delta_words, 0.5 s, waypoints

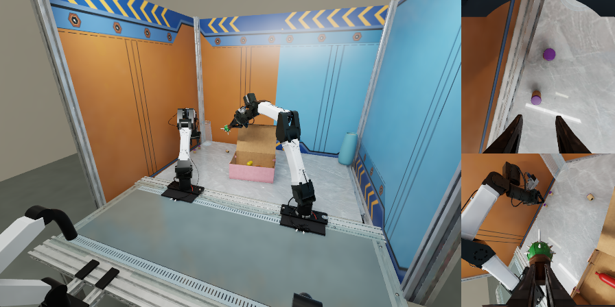R 8 346 1240, -69 57 45, 70 67 24, 14. L -269 559 1482, 3 98 21, 100 -2 -4, 45. Camera 634, 0 39 92, 100 0 0

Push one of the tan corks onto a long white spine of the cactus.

R up 2 tipaway 1 close 14 L left 8 down 6 near 6 tipnear 2 ccw 1 tipleft 1 close 1
